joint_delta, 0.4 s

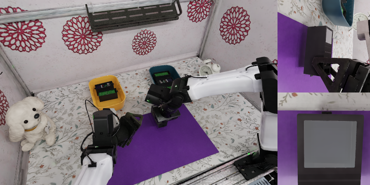R joints 50 112 84 -48 14 50, 300 -15 58, 34 -1 -94, -3 -100 0, 41. L joints -18 64 26 7 36 -57, 265 118 131, 48 -77 -43, 3 -48 88, 68. Camera -80 239 651, 67 -25 -69, -36 -93 0

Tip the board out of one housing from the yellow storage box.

R497501497510492496459 L500500500500500500501
